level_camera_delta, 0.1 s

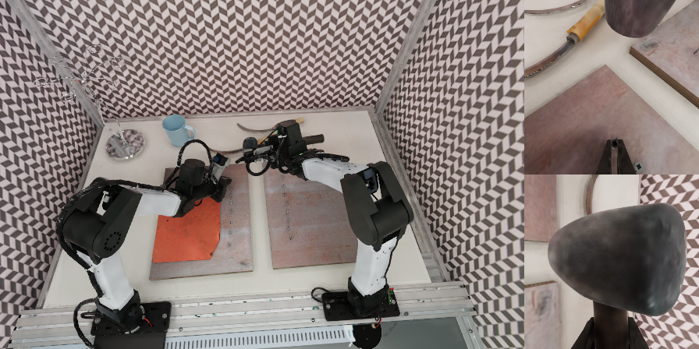R 12 720 577, -43 59 69, -11 -79 61, 24. L -124 800 494, 54 58 61, 78 -7 -62, 5. Camera 847, -1 84 54, 100 1 0

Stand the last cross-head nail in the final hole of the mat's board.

R500500500500500500476 L500503501499499499495
